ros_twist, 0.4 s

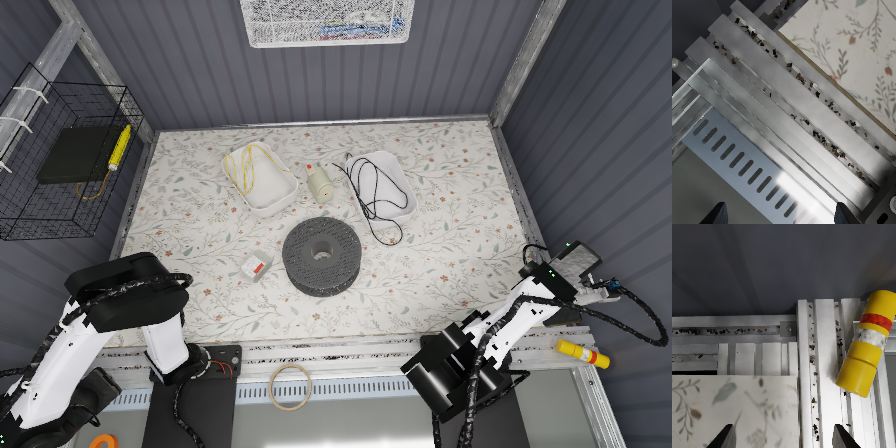R 60 -504 101, -1 -60 -80, -100 2 0, 50. L -53 477 80, 39 29 -87, 66 -75 5, 56. Camera -158 -11 871, 51 -1 -86, -5 -100 -1

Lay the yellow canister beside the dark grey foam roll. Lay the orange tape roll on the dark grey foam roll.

right_twist: {linear: {x: -0.051, y: -0.021, z: -0.009}, angular: {x: -0.18, y: 0.04, z: -0.43}}
right_gripper: {position: 0.056}
left_twist: {linear: {x: -0.140, y: -0.012, z: 0.017}, angular: {x: -0.03, y: 0.11, z: 0.16}}
left_gripper: {position: 0.068}
